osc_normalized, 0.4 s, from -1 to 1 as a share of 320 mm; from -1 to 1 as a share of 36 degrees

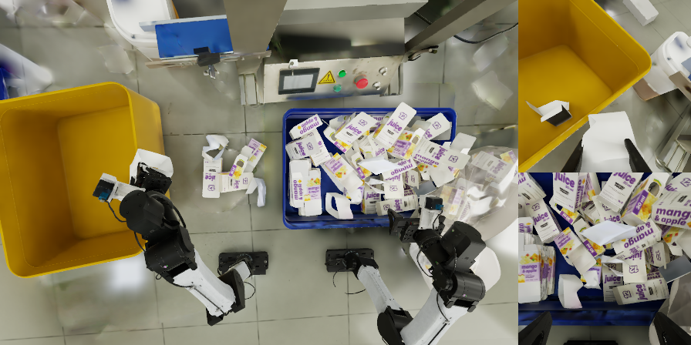R 271 -264 314, 45 1 -89, 1 -100 0, 95. L 407 477 386, 57 51 -65, 79 -54 27, 35. Camera 476 221 1063, -11 -6 -99, 0 -100 6

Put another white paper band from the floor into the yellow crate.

[0.000, 0.000, 0.000, 0.000, 0.000, 0.000, -1.00, -0.059, 0.125, -0.023, 0.126, 0.124, -0.037, 0.32]
